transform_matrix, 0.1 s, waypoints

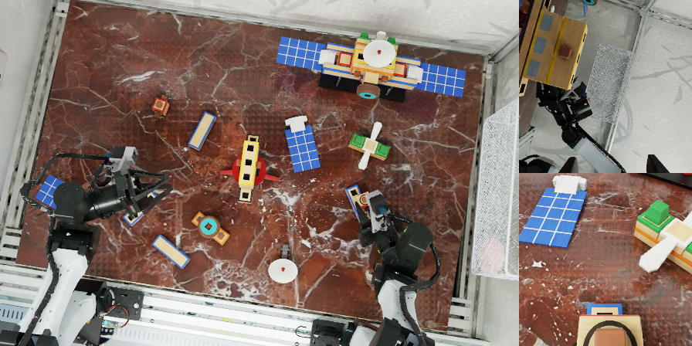R 316 -284 61, 75 44 -49, 51 -86 1, 31. L 270 159 238, 44 -89 -5, 30 10 95, 39. Camera 126 -62 1361, 17 3 -98, 15 -99 0
right matrix: 0.420 0.513 0.748 0.316 0.257 -0.858 0.444 -0.284 0.870 0.006 -0.493 0.061; gripper: 0.031
left matrix: 0.843 0.305 0.444 0.270 0.434 0.103 -0.895 0.159 -0.318 0.947 -0.045 0.238; gripper: 0.039

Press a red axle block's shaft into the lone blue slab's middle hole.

right matrix: 0.428 0.515 0.743 0.314 0.260 -0.857 0.445 -0.283 0.866 0.002 -0.501 0.049; gripper: 0.000
left matrix: 0.846 0.298 0.442 0.270 0.433 0.101 -0.896 0.159 -0.312 0.949 -0.044 0.238
